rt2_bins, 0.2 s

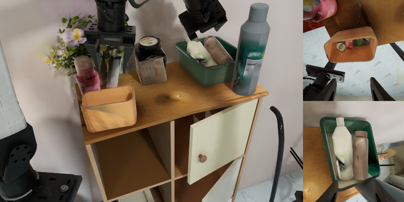R 427 -55 164, 59 -22 -78, 23 -88 42, 55. L 228 166 164, -12 12 -99, 15 -98 -14, 53. Camera -243 2 428, 79 13 -60, 12 -99 -6

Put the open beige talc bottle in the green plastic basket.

0 128 128 128 128 128 128 107 128 128 128 128 128 128 112
